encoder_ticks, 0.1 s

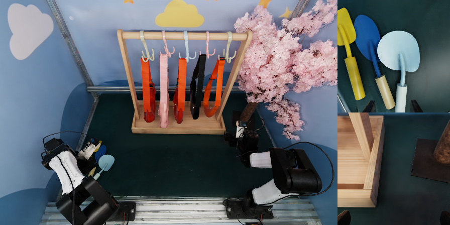R joints -3 89 20 40 -2 -1, 375 -324 70, 88 -2 -47, -3 -100 -1, 96. L joints 47 68 48 -60 20 71, 186 421 116, 36 -10 -93, -43 -90 -7, 38. Camera -129 62 870, 64 -1 -77, -1 -100 1
2014,3060,2281,2506,2021,2040,96,2581,2817,2592,1360,2273,2856,38

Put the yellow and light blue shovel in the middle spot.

2014,3060,2281,2506,2021,2040,96,2610,2835,2621,1277,2248,2933,38
